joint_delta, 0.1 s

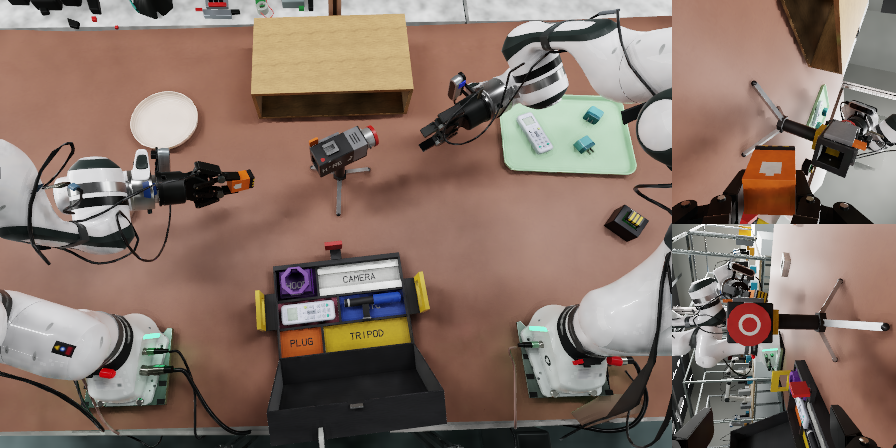R joints -3 35 13 -111 63 94 -58, 455 -199 177, -45 87 -21, 15 -16 -98, 90. L joints -18 -4 5 -163 -108 120 53, 359 260 167, 25 -89 -37, 34 -28 90, 39. Camera -57 17 1048, 33 0 -94, -2 -100 0

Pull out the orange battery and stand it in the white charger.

R488419479420468526460466 L518459516496590560381461
